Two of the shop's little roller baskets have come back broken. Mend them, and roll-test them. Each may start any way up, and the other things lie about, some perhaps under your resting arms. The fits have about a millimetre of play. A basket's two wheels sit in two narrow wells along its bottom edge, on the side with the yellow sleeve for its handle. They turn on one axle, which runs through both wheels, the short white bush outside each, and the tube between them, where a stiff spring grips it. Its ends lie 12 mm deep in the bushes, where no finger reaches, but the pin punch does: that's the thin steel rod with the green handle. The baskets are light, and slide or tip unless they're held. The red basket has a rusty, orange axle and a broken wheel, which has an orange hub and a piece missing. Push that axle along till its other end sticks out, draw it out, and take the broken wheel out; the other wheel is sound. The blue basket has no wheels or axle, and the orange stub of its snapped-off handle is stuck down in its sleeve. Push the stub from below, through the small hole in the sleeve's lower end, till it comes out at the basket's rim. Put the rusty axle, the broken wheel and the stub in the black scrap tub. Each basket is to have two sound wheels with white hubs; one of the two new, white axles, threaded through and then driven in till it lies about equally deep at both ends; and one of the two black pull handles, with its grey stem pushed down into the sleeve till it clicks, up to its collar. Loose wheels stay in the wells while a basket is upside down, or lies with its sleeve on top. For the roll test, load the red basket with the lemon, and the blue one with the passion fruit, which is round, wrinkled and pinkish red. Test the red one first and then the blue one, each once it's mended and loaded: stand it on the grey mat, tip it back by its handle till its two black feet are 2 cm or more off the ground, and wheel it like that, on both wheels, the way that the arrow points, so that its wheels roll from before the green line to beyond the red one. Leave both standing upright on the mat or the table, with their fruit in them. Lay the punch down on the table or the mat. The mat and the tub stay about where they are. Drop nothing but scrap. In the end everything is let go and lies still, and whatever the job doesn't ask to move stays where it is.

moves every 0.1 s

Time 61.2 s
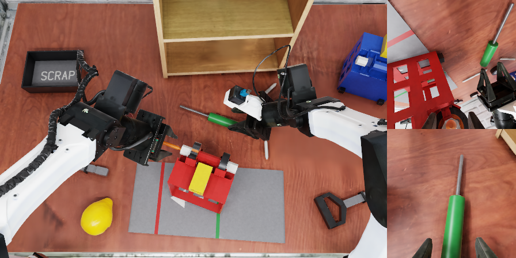C568 R522704341426565518525501597045 L487684316557581511533465588032

R497496503
R498497502
R498498502
hold
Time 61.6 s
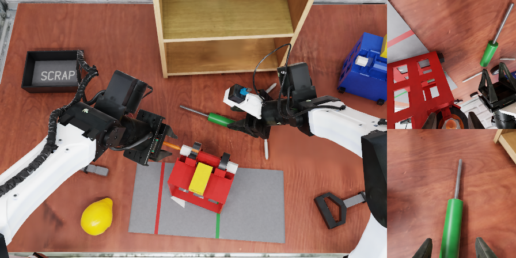C568 R521703341425564519524500597045 L487684316557581511533465588032

hold
hold
hold
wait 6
L500500499500500500468
